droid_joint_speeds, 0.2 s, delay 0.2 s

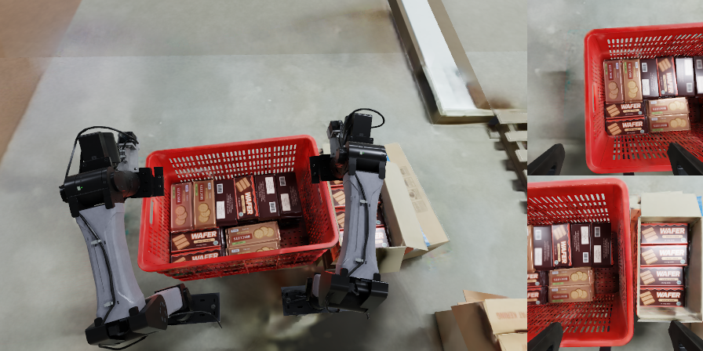R joints -13 79 94 -80 -6 -12, 293 -246 587, 41 3 -91, 1 -100 -3, 92. L joints 12 76 100 -84 6 10, 275 241 632, 50 1 -87, 0 -100 -2, 92. Camera -86 -44 1294, 47 -2 -88, -7 -100 -1

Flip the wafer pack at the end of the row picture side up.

[0.32, 0.36, -0.71, 0.98, 0.05, 0.17, 0.10, 0.00, 0.00, 0.00, 0.00, 0.00, 0.00, 0.00]
